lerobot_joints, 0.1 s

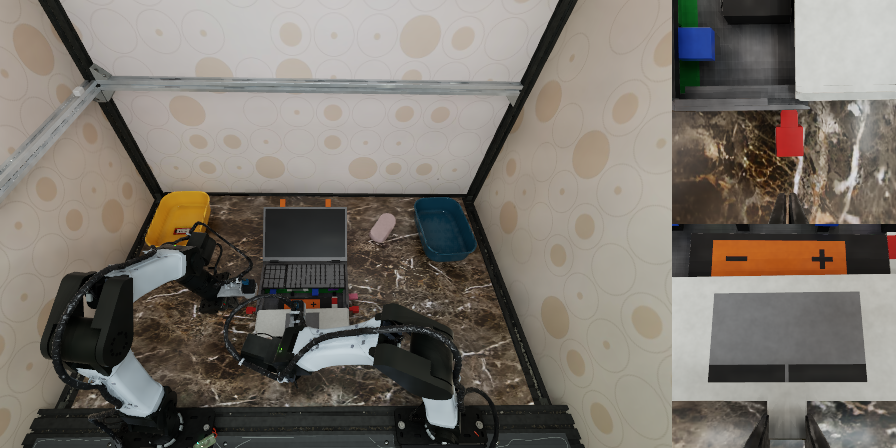R joints 75 110 67 -40 33 72, 180 17 45, 55 -3 -83, 0 -100 4, 21. L joints -7 98 57 -47 25 84, 280 201 48, -1 -42 -91, -100 1 1, 3. Camera -129 -50 875, 65 -2 -76, -1 -100 2
{"right_j1.pos": 75.5, "right_j2.pos": 109.6, "right_j3.pos": 66.9, "right_j4.pos": -40.1, "right_j5.pos": 33.4, "right_j6.pos": 72.1, "right_grip.pos": 23, "left_j1.pos": -6.9, "left_j2.pos": 98.0, "left_j3.pos": 57.0, "left_j4.pos": -46.7, "left_j5.pos": 24.5, "left_j6.pos": 83.6, "left_grip.pos": 3}

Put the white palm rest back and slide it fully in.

{"right_j1.pos": 75.4, "right_j2.pos": 110.8, "right_j3.pos": 67.4, "right_j4.pos": -39.2, "right_j5.pos": 33.4, "right_j6.pos": 71.9, "right_grip.pos": 8, "left_j1.pos": -6.9, "left_j2.pos": 98.0, "left_j3.pos": 57.0, "left_j4.pos": -46.7, "left_j5.pos": 24.5, "left_j6.pos": 83.6, "left_grip.pos": 3}
